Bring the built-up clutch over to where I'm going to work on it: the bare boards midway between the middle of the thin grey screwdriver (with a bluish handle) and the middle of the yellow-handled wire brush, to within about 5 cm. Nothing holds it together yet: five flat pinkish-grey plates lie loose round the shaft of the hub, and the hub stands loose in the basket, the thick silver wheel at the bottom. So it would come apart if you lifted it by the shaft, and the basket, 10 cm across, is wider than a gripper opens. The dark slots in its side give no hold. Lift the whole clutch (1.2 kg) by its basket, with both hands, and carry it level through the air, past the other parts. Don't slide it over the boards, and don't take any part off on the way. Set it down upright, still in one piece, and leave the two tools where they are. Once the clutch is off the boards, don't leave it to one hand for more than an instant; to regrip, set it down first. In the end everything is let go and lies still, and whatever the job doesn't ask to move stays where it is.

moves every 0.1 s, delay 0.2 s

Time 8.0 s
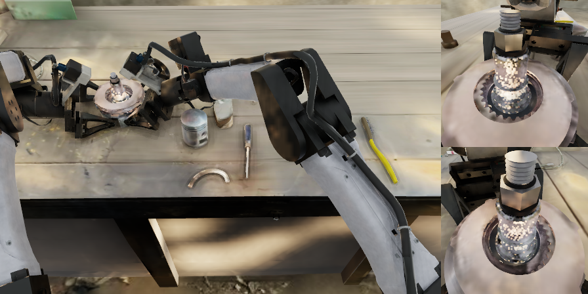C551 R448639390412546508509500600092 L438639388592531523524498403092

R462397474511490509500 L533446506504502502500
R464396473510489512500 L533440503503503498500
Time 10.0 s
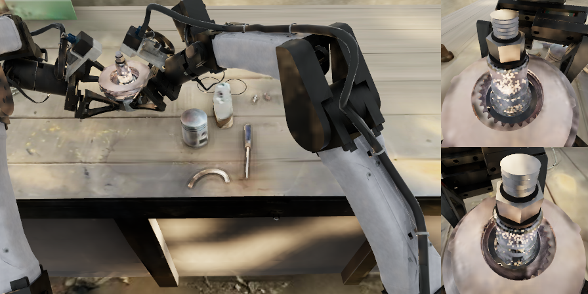C551 R457622387418556510513501599092 L446622386588544520523498403090

R535408451505487516500 L594417467505510484504
R537417450504486517500 L595424462504511484500
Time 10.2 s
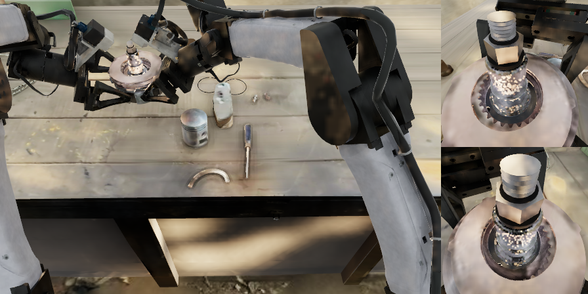C551 R465616386419557513515499599092 L455616384587544521523502403090

R538428449504486518500 L595431459504511484500
R538435449504486519500 L594437456503512485500
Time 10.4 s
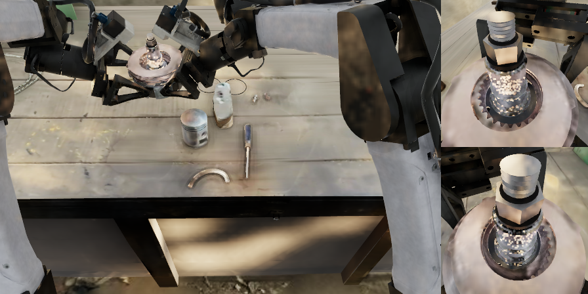C551 R476611384419557514516498599092 L466611382588543520521503402089

R537442449503486519500 L593442453502512486500
R536448450503486519500 L591445453502512487500
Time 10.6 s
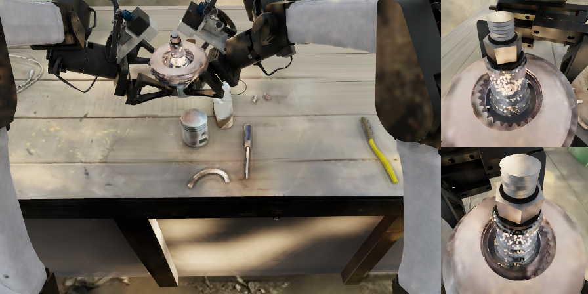C551 R488608381419557516517497598092 L477608380588542520520504402089

R535454452503486519500 L590459454499512489500
R535459455504487519500 L590472456497511492500
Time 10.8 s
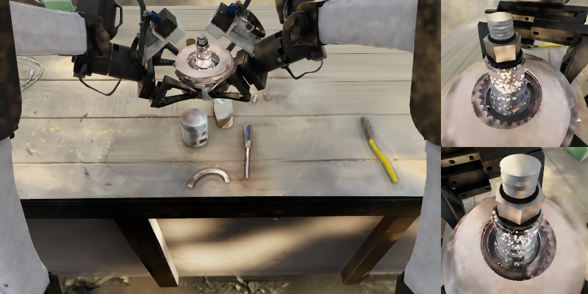C551 R500607378419556517519498598092 L489607377589541519519504402089

R533471460504487519500 L588475458499510492500
R532481464504489520500 L586475460502509492500
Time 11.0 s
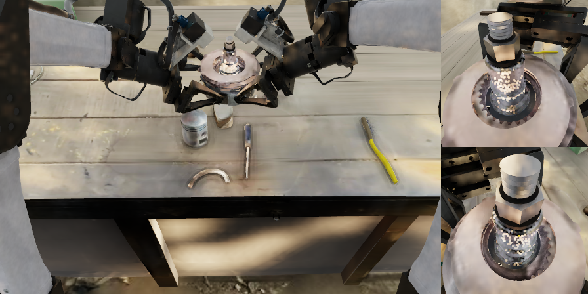C551 R512608374419557516520501598092 L501608373590541517518501402089

R531487469506491520500 L586478463504509492500
R532493471506493519500 L587479465505510491500
